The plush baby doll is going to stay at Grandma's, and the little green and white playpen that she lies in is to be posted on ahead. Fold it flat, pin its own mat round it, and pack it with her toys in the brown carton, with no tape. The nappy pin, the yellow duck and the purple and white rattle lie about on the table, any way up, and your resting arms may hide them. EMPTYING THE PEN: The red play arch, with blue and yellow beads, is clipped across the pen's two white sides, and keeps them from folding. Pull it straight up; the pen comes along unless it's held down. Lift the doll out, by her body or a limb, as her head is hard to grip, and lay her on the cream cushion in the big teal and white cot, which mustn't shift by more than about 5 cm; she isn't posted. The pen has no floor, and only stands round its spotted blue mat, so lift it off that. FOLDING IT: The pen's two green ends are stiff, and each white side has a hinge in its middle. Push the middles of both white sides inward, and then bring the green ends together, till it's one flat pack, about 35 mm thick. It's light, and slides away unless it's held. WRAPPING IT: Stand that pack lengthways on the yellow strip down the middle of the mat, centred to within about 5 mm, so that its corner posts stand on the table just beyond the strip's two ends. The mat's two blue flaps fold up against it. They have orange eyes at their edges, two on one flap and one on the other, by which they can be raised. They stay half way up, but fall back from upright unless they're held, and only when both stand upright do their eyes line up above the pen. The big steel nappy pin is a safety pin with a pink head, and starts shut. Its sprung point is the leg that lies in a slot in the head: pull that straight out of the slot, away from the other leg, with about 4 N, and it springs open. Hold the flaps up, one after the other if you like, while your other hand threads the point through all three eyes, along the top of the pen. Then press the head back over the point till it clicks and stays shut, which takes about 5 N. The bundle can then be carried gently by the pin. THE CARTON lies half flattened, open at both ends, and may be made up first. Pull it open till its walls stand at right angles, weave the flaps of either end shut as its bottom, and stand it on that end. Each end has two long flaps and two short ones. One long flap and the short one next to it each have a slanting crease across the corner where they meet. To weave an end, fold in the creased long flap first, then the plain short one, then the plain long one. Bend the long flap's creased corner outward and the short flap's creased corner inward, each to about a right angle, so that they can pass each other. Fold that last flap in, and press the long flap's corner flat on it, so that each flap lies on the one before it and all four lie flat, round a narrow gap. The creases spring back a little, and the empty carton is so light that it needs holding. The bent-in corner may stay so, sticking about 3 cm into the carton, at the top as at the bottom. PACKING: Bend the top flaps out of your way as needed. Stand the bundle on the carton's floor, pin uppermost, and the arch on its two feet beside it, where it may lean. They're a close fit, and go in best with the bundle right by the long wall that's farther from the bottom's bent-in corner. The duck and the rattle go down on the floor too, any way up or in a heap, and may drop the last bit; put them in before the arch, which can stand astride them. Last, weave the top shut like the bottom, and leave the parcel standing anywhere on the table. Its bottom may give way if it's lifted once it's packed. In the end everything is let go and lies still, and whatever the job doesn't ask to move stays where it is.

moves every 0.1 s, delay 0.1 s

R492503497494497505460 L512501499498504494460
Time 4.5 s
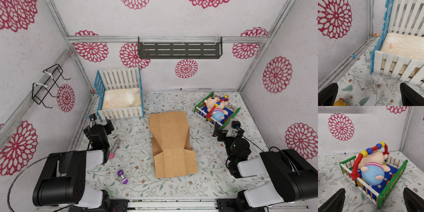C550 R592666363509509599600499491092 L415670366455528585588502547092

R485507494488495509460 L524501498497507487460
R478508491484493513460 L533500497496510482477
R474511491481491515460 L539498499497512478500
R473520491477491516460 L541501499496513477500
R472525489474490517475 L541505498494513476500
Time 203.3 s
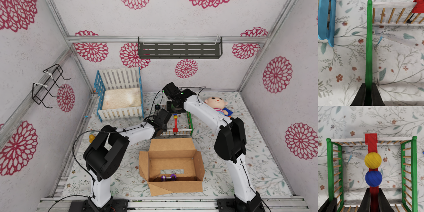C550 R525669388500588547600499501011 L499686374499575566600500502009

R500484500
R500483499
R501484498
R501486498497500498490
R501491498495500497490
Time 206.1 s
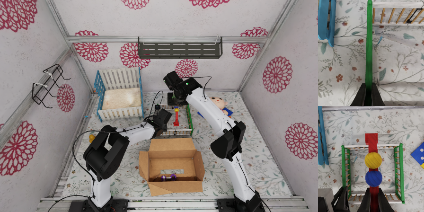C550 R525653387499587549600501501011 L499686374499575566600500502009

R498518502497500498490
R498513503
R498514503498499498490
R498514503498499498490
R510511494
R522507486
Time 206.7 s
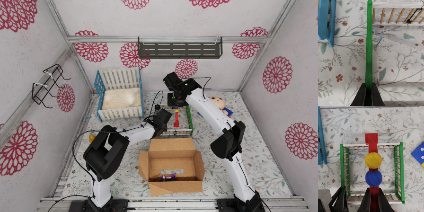C550 R525655387499588548600500501011 L499686374499575566600500502009

R533499479 L501500501
R522483490504499503490
R523476495506499505490
R525483492505499504490
R531493484
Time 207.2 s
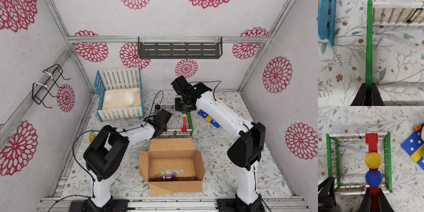C550 R536653378502588547600498500011 L499686374499575566600500502009

R523496488
R522491489501497502490
R523491488501497502490
R531493481500497501490
R523493487500497501490
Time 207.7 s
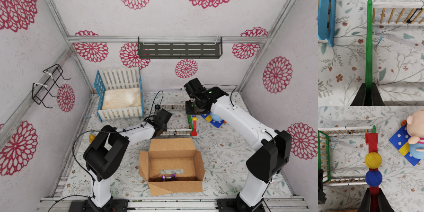C550 R548651371502588547600498499011 L499686375499575566600500502009

R523492487500497501490 L502499501500499503492
R524495485500496501490 L503498500500499506492
R531499479498497501490 L503498500500499508492
R524498485499497501490 L501500499500499507492
R522499486500497501490 L501502498500499508492
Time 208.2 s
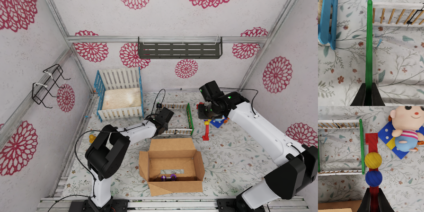C550 R561647363502588548600499499011 L500684376495575567600504502009

R523507484499496501490 L501503497499499510492
R528513480498496500490 L501504497499499512492
R531514481499496501490 L499507499498499510492
R529514483500496502490 L496510501498499508492
R527518483500495502490 L493512503497499506492
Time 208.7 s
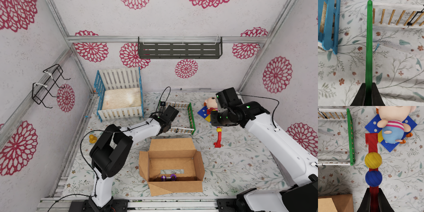C550 R574649354502588548600498498011 L503680377491573568599511502009

R526521485500495501490 L493513505497499506492
R525523485501495501490 L493514506497500505492
R524524486501494502490 L493514507497500505492
R515517493501494502490 L492514504496500505492
R515515494502494502490 L491515506496500505492
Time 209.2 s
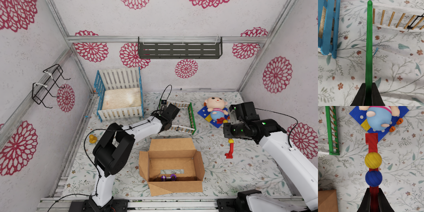C550 R588658344503588547600498497011 L504680380490572569599512502009

R517517494502494502490 L491515506496500505492
R523523488501495502490 L490515507496500505492
R517517492501495502490 L489515504496499505492
R515516493501493502490 L489515505496499505492
R517517492502493502490 L488514506496499505492
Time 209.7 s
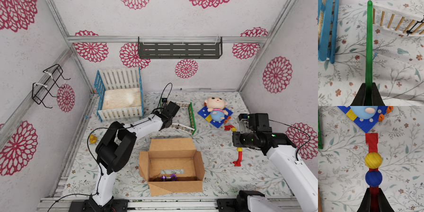C550 R598665338503588548600498496011 L505680384490572569599512502009

R523522487502494502490 L488514508496499505492
R516517491501493502490 L487514506496499505492
R513515494502492502490 L485515503496499502492
R512514496502492502490 L483516501496499500492
R513516494502493502490 L483517500497499499492
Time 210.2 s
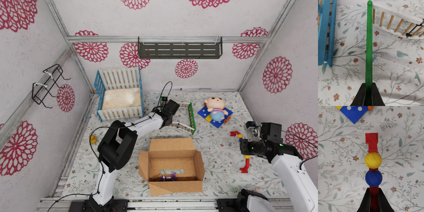C550 R607672332503588548600499496012 L505681386491573568599511501009

R511514494502493502490 L485516499497499498492
R505509499503492502490 L485512498
R500509503503492502490 L485510497498498497492
R496509505502493503490 L484510497498498495492
R495510506502494503490 L483510496498498494492
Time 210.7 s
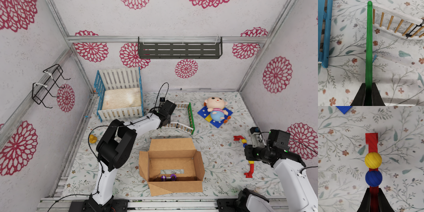C550 R613677328503587548600498498012 L503684387496574567600505500009

R496508505501496503490 L485507496498498496492
R496509505501496503490 L487504496498498497492
R497510505501497503490 L490502496
R496512505501497504490 L490502496
R496512504500497504490 L491502496
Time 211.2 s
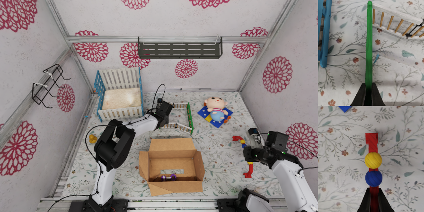C550 R612680329502587550600498499012 L502686387498574567600502501009

R497509505500497504490 L491502496
R497506505500497504490 L491502496
R497504504500497504490 L491502496
R496504504500497503490 L491502496
R496504504500497503490 L492502496
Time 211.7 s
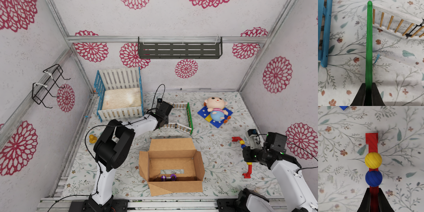C550 R612682329502587549600498499011 L501686387498574567600502501009

R496504504500497503490 L496502497
R497504504500497503490 L499502497
R497504504500497503490 L501502497
R496504504500497503490 L501502497
R496504504500497503490 L501501497
R496504504500497503490 L501502497
R496504504500497503490 L501502497
R496504504500497503490 L501501497
R496504504500497503490 L501502497
R497503504500497503490 L501502497
R497503504500497503490 L501501497
R496504504500497503490 L501502497
R496503503500497503490 L501502497
R496503503500497503490 L501501497
R496504503500497503490 L501502497
R496503503500497503490 L501502497
R496503503500497503490 L501502497
R496503503500497503490 L501502497
R497503504500497503490 L501502497
R497503503500497503490 L501502497
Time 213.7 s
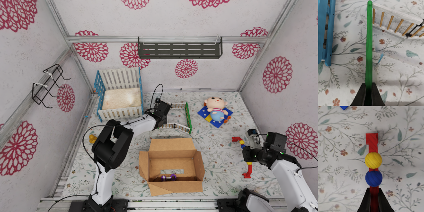C550 R612682329502587549600498500011 L499686387498574567600501502009

R497503503501498503490 L501502498
R497502503501498503490 L501501498
R497503503501498502490 L501501498
R497503503501498502490 L501502498
R497503503500498502523 L501502498499500500514
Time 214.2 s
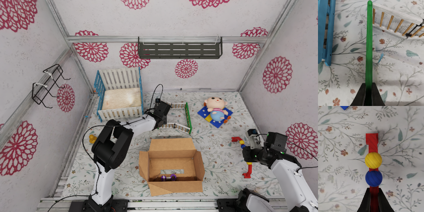C550 R612682329501587549600499500011 L499686387498574567600501502009

R496503503500498502523 L501501498499500500514
R496503503500498502519 L501501498499500500512
R497503501 L505495504
R497488499 L505494512
R496473498499499503500 L505492519
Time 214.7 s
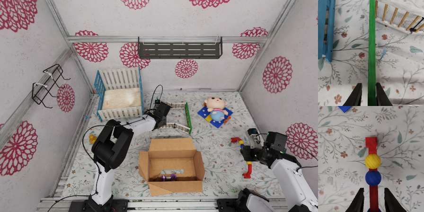C550 R613682330501586550600499500033 L498688385496576565600503503022

R496466498 L505492523
R495457502500498502500 L507491530503501498500
R493457500498497504500 L508493532504502498500
R492466498496498505500 L509494529504502499500
R486475509495495508500 L509494528504502499500
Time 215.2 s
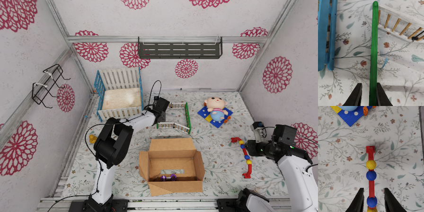C550 R613667332501585553600498501033 L497686391496577563600502504022

R479485518492492512500 L510495527504502499500
R477488524492490513500 L510495526504502499500
R476488530493491514500 L509495521504502499500
R474489531493491515500 L509496516504502499500
R472491534493491515500 L509495513504502499500
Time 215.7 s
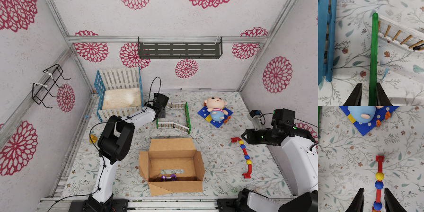C550 R608661342487588546599508511033 L497686396496578563600502504022

R470496535492491516500 L510495513505502499500
R469499533492492516500 L510495513505502499500
R468500533491492516500 L510495513505502498500
R467502531491492515500 L510495513505502498500
R465504530491492515500 L510495513505502498500
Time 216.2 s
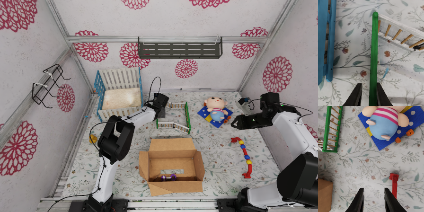C550 R599660358469588537595524522033 L497686396496578562600502504022

R464507528490493514500 L510495513505502498500
R463510526489493514500 L510495513505502499500
R463512525489493514500 L509494513505502498500
R462514523488494514500 L509493512505501498500
R462517520488494514500 L508493512505501498500
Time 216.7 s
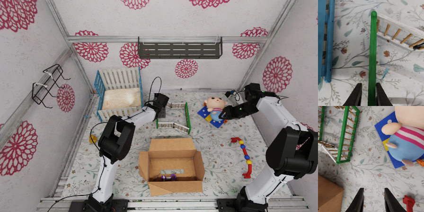C550 R587665372455586526588537529033 L497687396496578562600502503022

R460518518488494513500 L508493512505501498500
R460520516488494513500 L508493512505501498500
R460521514487494512500 L508493512505501498500
R460523512487495512500 L508493512505501498500
R462522509487495511500 L507494510505501498500
